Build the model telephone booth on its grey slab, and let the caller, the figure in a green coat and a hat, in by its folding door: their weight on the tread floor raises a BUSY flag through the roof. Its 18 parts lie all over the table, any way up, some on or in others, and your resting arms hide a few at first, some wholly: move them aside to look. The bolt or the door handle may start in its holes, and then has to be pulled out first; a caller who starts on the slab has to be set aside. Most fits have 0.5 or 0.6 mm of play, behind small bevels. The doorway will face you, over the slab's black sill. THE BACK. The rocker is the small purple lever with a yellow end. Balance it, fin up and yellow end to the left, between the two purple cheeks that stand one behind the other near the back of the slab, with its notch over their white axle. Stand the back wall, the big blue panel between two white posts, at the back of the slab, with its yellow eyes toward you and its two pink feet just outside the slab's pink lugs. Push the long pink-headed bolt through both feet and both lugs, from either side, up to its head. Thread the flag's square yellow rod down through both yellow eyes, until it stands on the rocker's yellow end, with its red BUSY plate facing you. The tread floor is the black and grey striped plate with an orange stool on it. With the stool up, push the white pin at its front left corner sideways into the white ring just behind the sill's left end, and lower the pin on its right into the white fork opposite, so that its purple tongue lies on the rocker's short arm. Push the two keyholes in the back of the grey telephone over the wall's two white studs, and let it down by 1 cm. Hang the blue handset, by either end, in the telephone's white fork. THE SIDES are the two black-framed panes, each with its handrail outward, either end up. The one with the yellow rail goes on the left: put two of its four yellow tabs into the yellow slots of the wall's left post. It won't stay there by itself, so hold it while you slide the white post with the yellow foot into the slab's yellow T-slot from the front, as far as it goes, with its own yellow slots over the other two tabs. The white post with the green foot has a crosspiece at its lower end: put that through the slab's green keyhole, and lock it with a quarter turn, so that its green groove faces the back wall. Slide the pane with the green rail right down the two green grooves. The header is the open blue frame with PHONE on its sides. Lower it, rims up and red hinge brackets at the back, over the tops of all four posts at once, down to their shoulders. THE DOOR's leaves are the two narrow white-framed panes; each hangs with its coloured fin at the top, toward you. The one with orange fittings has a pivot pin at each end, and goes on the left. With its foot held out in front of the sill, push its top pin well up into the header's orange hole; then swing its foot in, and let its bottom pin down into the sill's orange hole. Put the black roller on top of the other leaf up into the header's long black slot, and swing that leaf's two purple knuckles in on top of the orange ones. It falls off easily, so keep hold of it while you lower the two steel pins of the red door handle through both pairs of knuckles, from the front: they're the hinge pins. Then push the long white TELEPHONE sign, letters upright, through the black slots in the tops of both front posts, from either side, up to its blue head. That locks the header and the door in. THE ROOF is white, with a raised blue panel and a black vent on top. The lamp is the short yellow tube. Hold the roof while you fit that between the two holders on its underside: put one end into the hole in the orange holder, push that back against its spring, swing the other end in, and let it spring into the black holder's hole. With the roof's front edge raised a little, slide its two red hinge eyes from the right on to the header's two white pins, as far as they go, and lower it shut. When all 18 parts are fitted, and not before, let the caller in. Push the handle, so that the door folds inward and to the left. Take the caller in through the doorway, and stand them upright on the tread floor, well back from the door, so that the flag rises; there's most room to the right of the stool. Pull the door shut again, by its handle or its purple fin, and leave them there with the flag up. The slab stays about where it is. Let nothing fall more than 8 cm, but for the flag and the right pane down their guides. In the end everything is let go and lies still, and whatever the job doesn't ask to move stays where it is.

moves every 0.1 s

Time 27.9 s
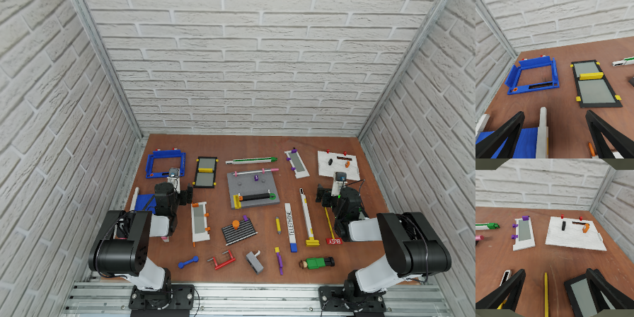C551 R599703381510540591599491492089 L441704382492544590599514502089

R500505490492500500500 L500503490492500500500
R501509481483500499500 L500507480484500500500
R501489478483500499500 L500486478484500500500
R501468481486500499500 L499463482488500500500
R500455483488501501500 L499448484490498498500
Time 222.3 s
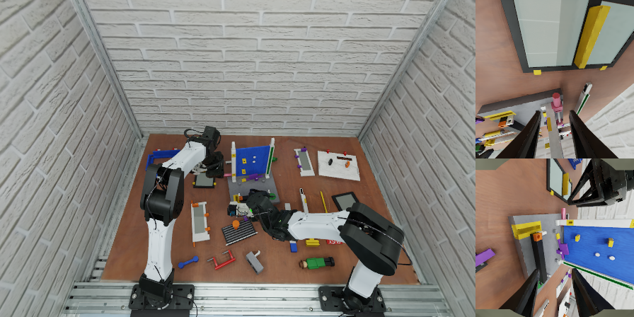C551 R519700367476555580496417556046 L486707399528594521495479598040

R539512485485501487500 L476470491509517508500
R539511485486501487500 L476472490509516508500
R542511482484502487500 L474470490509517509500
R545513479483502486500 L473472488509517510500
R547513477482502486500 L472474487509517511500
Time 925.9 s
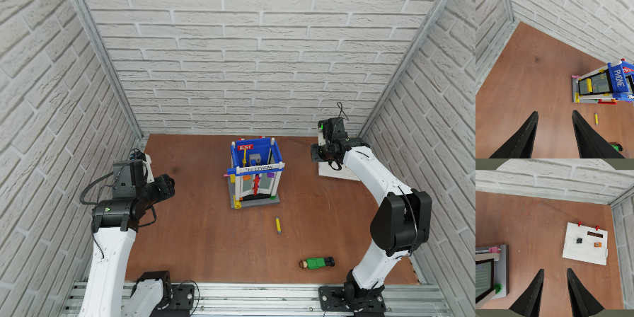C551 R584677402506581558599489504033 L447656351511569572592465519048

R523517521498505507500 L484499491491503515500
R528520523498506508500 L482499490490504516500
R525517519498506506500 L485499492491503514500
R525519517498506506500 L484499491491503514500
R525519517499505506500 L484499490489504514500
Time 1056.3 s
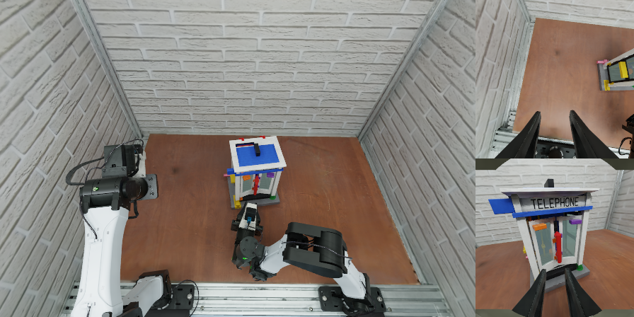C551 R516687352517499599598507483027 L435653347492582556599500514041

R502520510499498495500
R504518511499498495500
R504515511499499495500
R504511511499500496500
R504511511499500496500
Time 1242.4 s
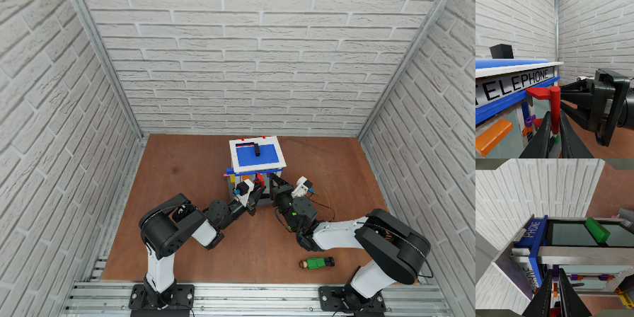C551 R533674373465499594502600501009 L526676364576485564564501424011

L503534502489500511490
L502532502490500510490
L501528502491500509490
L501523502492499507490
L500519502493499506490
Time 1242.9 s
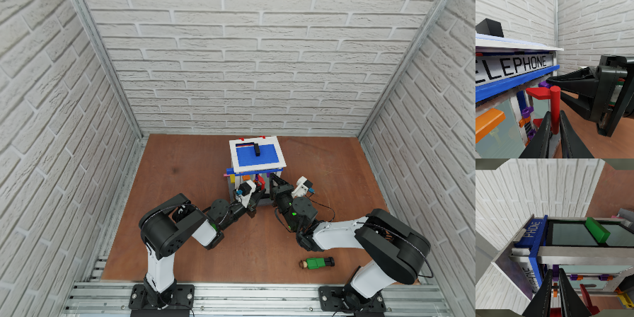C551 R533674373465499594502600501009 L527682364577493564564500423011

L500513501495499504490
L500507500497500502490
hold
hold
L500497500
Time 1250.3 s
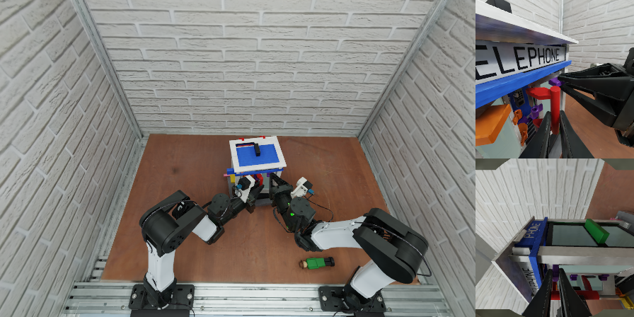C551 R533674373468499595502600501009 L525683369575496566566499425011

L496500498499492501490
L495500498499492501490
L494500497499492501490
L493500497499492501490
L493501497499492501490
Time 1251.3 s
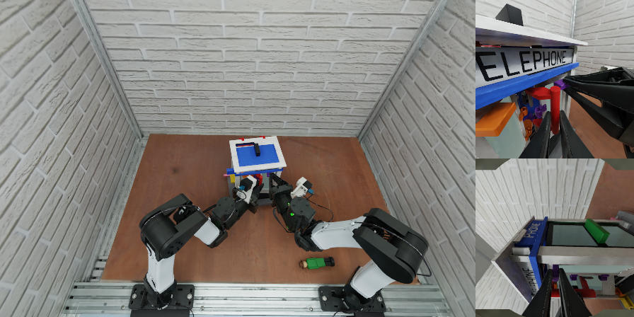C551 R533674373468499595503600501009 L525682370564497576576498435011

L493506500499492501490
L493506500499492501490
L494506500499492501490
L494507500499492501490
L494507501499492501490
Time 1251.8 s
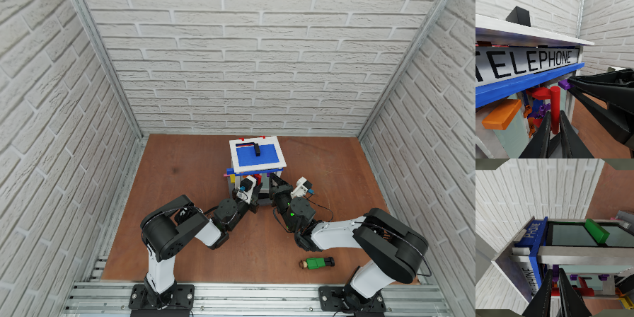C551 R533674373468499595503600501009 L524682371559497581581498441011

L494507502499492501490
L495508502499492501490
L496508501499494502490
L497508500499496502490
L497509500499497502490
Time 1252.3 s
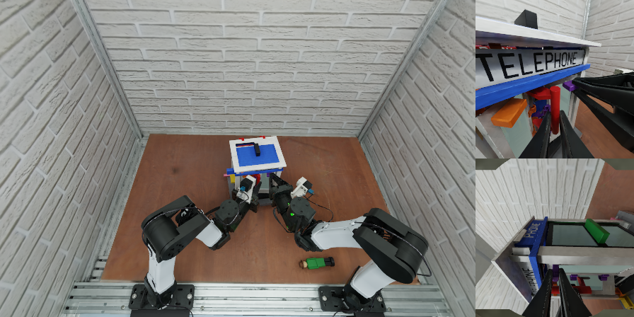C551 R533674373468499595503600501009 L523682371554497584584498446011

L498509499
L499509499
L499508499
L499505498
L499502499
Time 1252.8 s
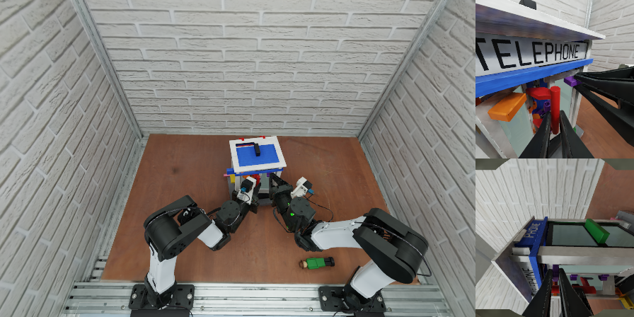C551 R533674373468499595503600501008 L522684371552498585585499448011

hold
hold
hold
hold
L499502499
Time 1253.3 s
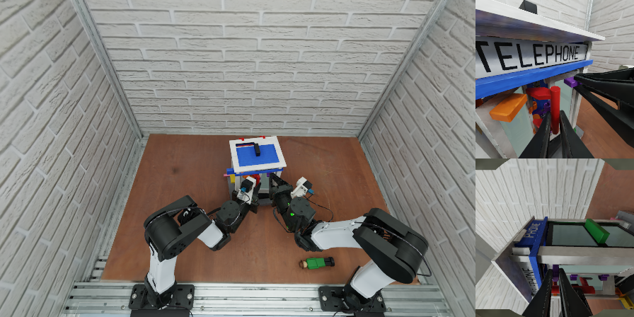C551 R533674373468499595503600501008 L522684371552498585585499448011

L499502499
L500502499
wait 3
L500500499
L499500499
L498499499
L498498499
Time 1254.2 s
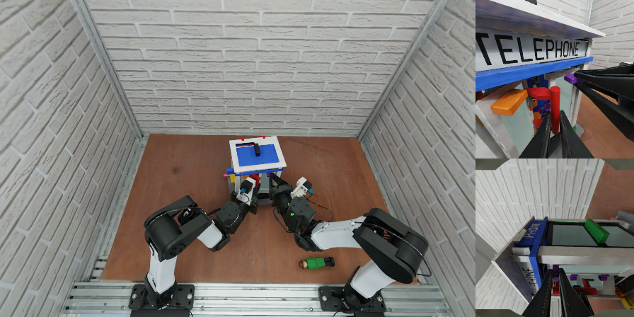C551 R533674373468499595503600501009 L522685371552499585585499448011

L498497499
L498496499
L498495499
L497494500501501499491
L497492500
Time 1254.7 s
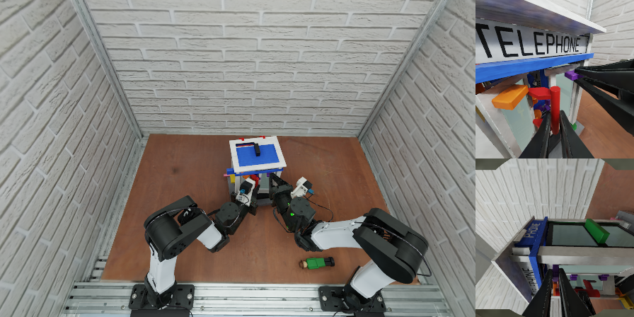C551 R533674373468499595503600501009 L521686370552500585585500448011

L497492500
L499490498
L500489498502501498490
L500489498502501498490
L500488498502501498490
L499487498502501498490
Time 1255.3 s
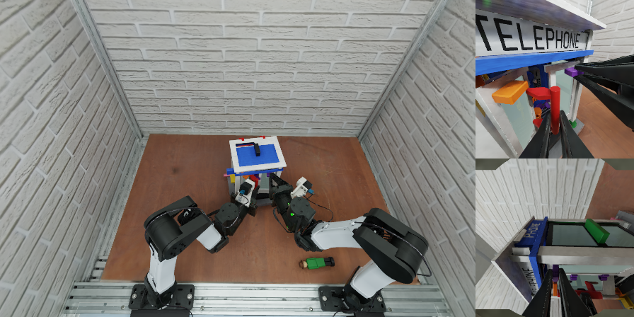C551 R533674373468499595503600501009 L521687370553501585585500447011

L499487498503501498490
L500486498503501497490
L501485498503501497491
L501485498503501497490
L501486497502501497490
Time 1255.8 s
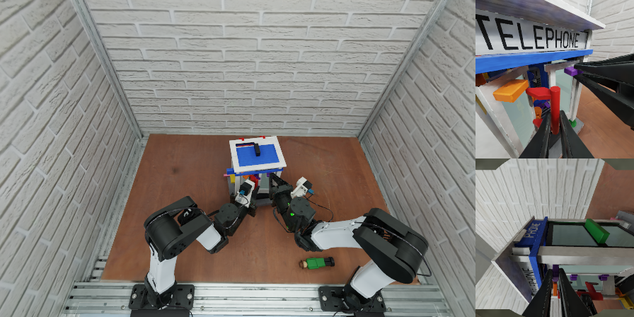C551 R533674373468499595503600501009 L521687369553501585585500447011

L501486497502501497491
L500486497502500497490
L500486498503500497491
L499485498503500497490
L499485498503500497490
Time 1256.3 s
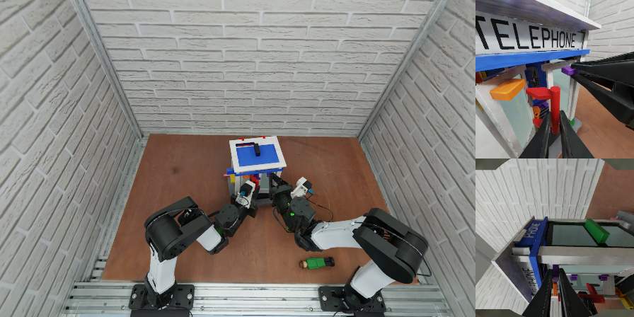C551 R533674373468499595503600501009 L521687369553501585585500447011

L499486498502500498490
L499487498502500498490
L499491498
L500493499
L500493499
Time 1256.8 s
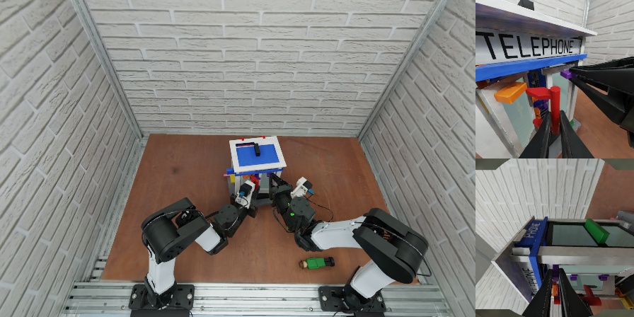C551 R533674373468499595503600501009 L521685368554500584584500446011

L500493499
L499493499
L499494499
L499494499
L499494500
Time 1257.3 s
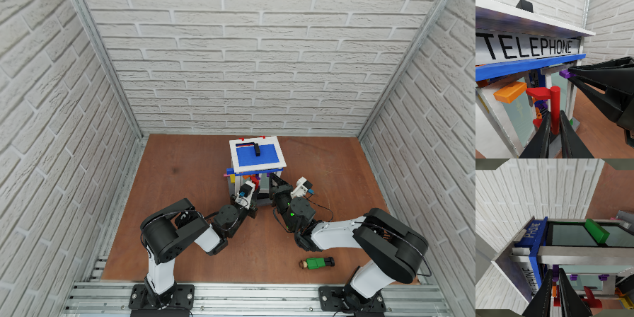C551 R533674373468499595503600501008 L521685367554500584584500446011

L499493500
L499494500
L499494499
L499494499
L499494499
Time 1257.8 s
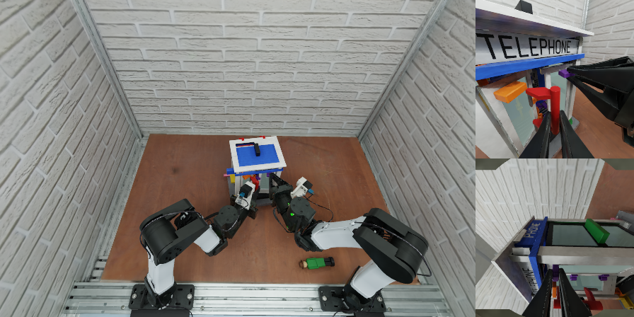C551 R533674373468499595503600501008 L521685367554500584584500446011

L499494500
L499494501
L499494501
L499494501
L499494501
L499494501
L499494501
L499494501
L500494501
L500494501
L500495501
L500495501
L500495500
L500495500
L500495500
L500495500
L500495500
L500496501
L500496500
L500496500
L501496500
L500496500
L501496500
L500498500
L500499500
L500500500
L501502500
L502502500
L504501500
L505501501
L506501501
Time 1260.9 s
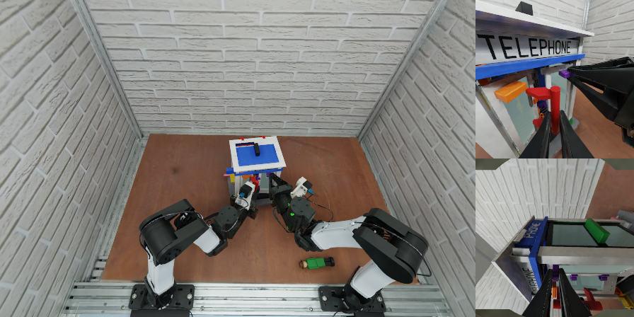C551 R533674373468499595502600501008 L521685366553500585585500447011

L507501501
L509501501
L508499502
L508497502
L508495503
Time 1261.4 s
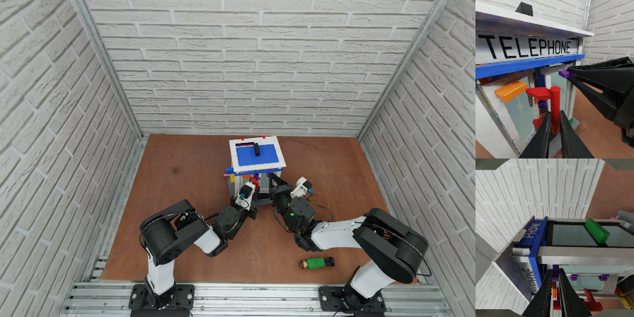C551 R533674373468499595502600501008 L521685366552500585585500448011

L507492503
L507491503
L507489503
L507487503
L506485503
L506485504
L506485505502501498491
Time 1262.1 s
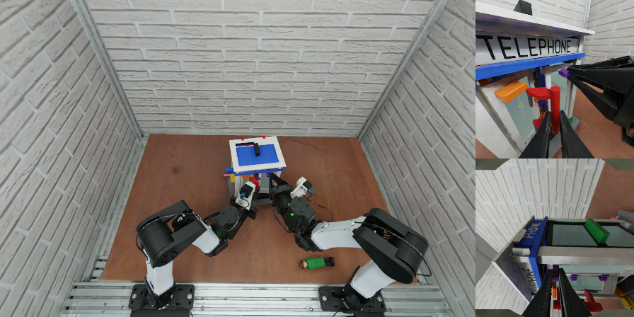C551 R533674373468499595502600501008 L521685366552502585585501448011

L506485506503502498491
L507485506503502498491
L506485506503502497491
L505485507503502497491
L504485507503502497491
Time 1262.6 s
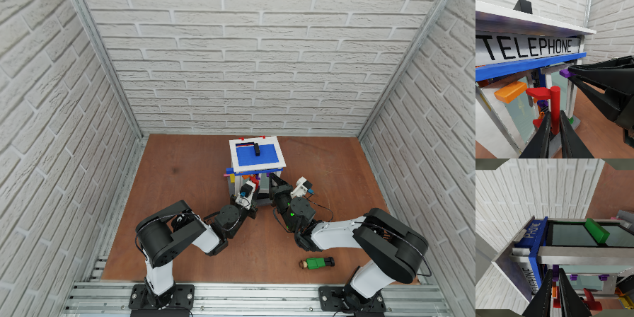C551 R533674373468499595502600501008 L521685367552503585585501448011

L504485508503502497491
L505485507503502497491
L505485506503501497491
L505485506503501497491
L505485506503501497491
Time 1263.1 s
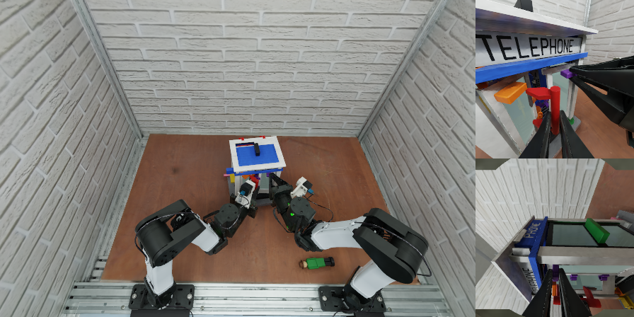C551 R533674373468499595502600501008 L521685368553503585585501447011

L505485504503501497491
L505485502504501497491
L505486500504502497491
L504486500504502497491
L504486500504502497491
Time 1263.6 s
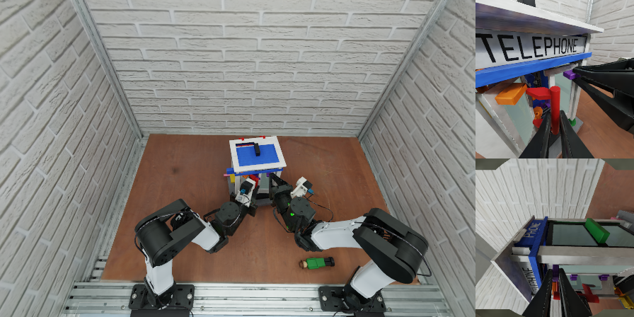C551 R533674373468499595502600501008 L520685369552504585586501448011

L504486499504502497491
L504486499504502497491
L504487499504502497491
R500500500500499500492 L503488499504502497491
R500500500500498500492 L501489499504502497491
R500500500500497500492 L499491499504501497491
R500500499500496500492 L498492499504501497491
R501500499500496500492 L499492498504501497491
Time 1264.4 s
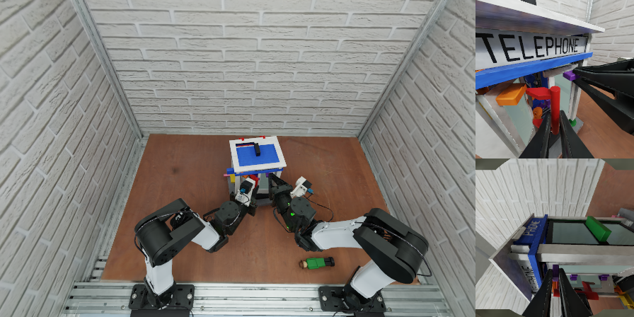C551 R532674373466499594502600502008 L520685369552504585585501448011

R502500499500496500492 L500492497504501497491
R501501499500496500492 L500492496504501497491
R501500499500496500492 L500492495504501497491
R501500499500495500492 L499492496504500497491
R501500499500495500492 L498492496504500497491
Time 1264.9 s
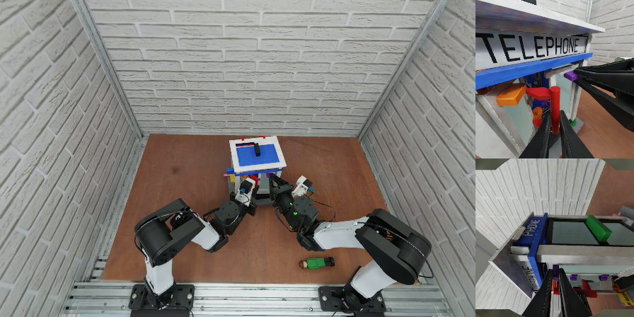C551 R533674373462499592502600502008 L520685369552504585585501448011

R501500499500495500492 L498492495504500497491
R500500499500495500492 L499492494504500497491
R500500499500495500492 L499492494504500497491
R501500499500496500492 L499492493504500497491
R501500499500496500492 L499492493504500497491
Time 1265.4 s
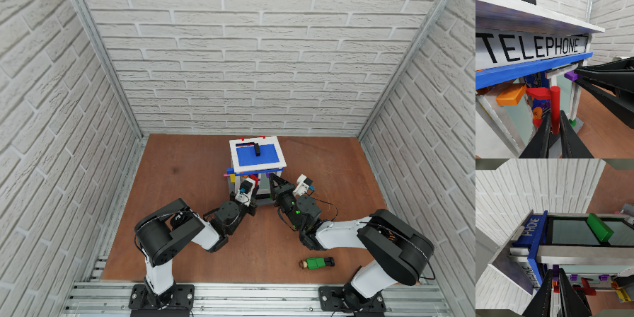C551 R533674373457499590502600502008 L520685369552504585585501448011

R501500499500496501492 L499492492504500497491
R501500499500495501492 L499492492504500497491
R501500499500495501492 L499492491504500497491
R500499499500496500492 L498492491504500497491
R500499499500496500492 L498492490504500497491
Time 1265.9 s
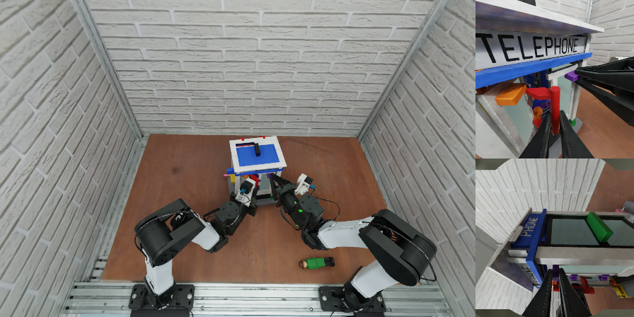C551 R533674373453499588502600502008 L521685369552504585585501448011

R500499499500496500492 L498492490504500497491
R501501499500496500492 L498492490504500497491
R500501499500496500492 L498492489504501497491
R500500499500496500492 L497492489504501497491
R500500499500497500492 L497492489504501497491
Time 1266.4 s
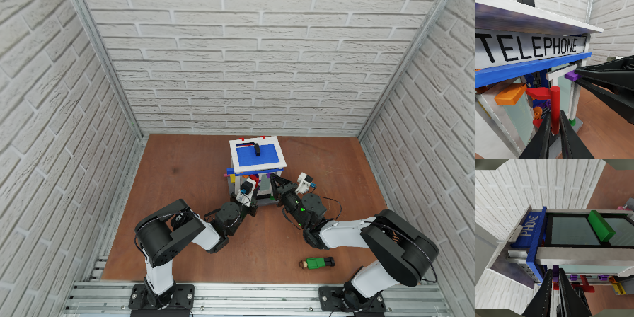C551 R533674372449500586502600502008 L521685369552504585585501448011

L497492488504501497491
L497492488504501497491
L497492488504501497491
L496492488504500497491
L496492488504500497491
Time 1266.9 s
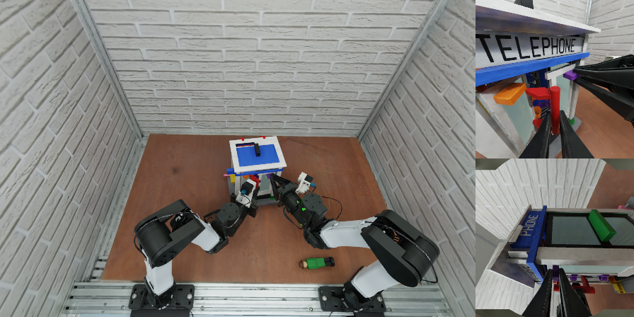C551 R533674372448499585502600502008 L521685368552504585585501448011

L496492488504500497491
L495492488504500496491
L495492489504500496491
L495492490504500497491
L495492491504500497491
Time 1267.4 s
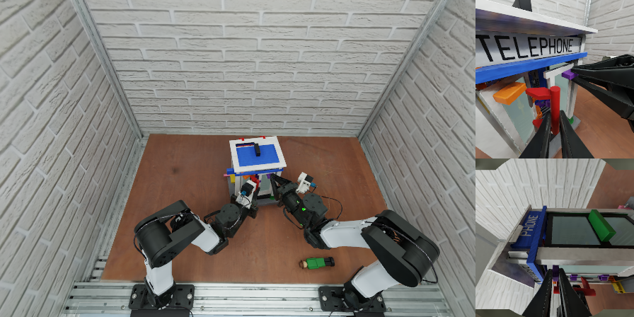C551 R534674372448499585502600502008 L521685367553504585585501447011

L495492491504500497491
L495492491504500497491
L495492493504499496491
L496491497503499496491
L496491499503498496491
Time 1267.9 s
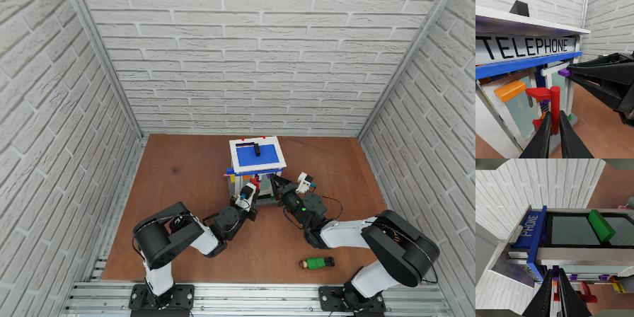C551 R534674372448499585502600502008 L521685364554504584584502446011

L496491500503498496491
L497491501503498496491
L497491501503499496491
L498491501503499496491
L498490501503499496491
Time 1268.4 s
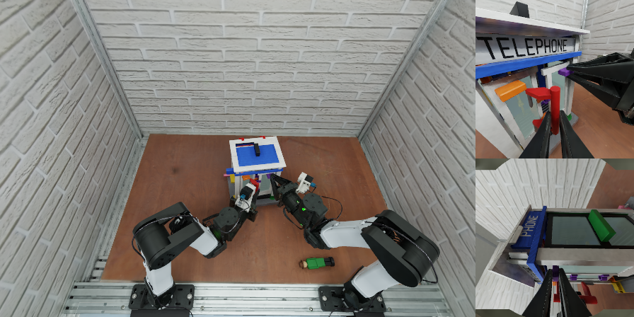C551 R534674372448499585502600502008 L521685364554503584584502446011

L499490501503499496491
L499490501503499496491
L499490501503499496491
L499490501503500496491
L499490501503500496491
L499490501503500496491
L499490501503500496491
L499490501503500496491
L499490501503500496491
L500492500503500496491
L501493499503500496491
L501494499503500496491
L500496500503500496491
L500497501503500496491
L500498501503500496491
L500500500503500496491
L501501500502500496491
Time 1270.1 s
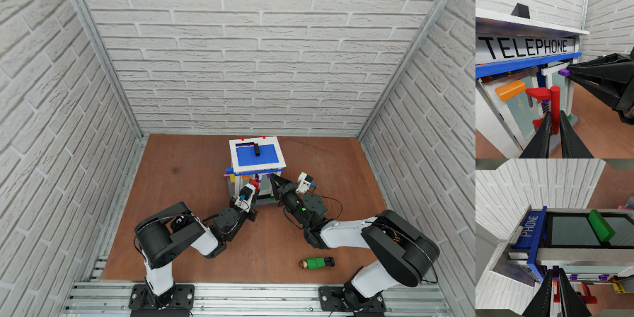C551 R534674372448499585502600502008 L521685364554502584584502446011

L501502500502500497491
L500504500502500497491
L500505500502499497491
L500506500
L500507500
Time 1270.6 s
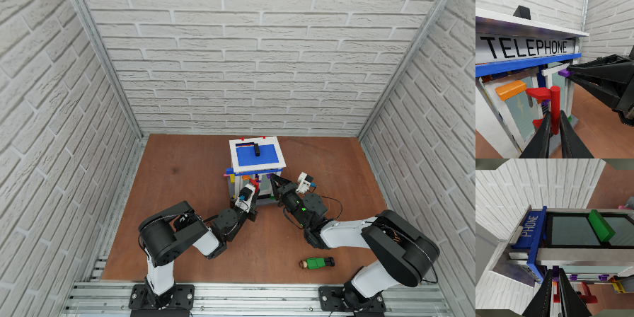C551 R534674372448499585502600502008 L521685364553500585585501447011

L500509500
L500509499
L500508499
L499509500
L499508500
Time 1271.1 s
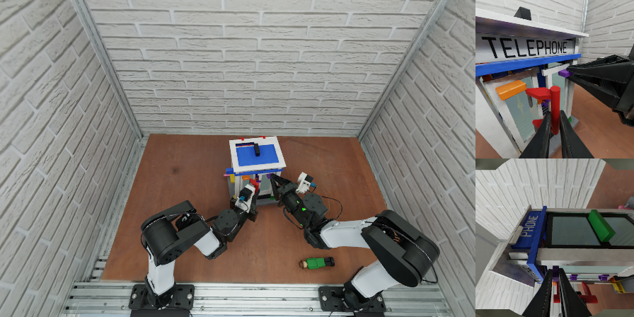C551 R534674372448499585502600502008 L521685364553499585585501447011

L500508500
L500509500
L499508499
L499508499
L499507499
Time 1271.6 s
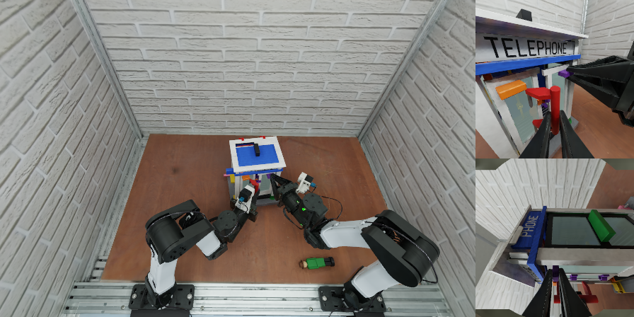C551 R534674372448499585502600502008 L521685364553496585585501447011

L499507499
L499507500
L499507500
L499507500497500502491
L499507500497500502491
